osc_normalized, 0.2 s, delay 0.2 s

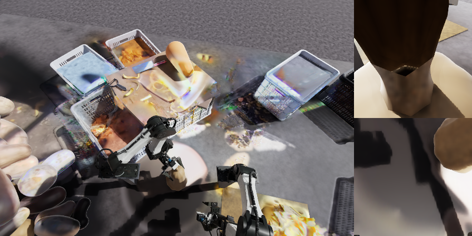R -175 -148 174, 32 60 -73, 95 -15 29, 93. L 21 4 236, -66 -69 -29, -72 69 1, 92. Camera -193 -1 1268, 50 2 -87, 3 -100 0

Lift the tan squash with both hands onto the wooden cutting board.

[0.168, 0.084, 0.124, 0.151, 0.003, -0.147, -1.00, 0.004, -0.001, 0.000, 0.000, 0.000, 0.000, -0.10]
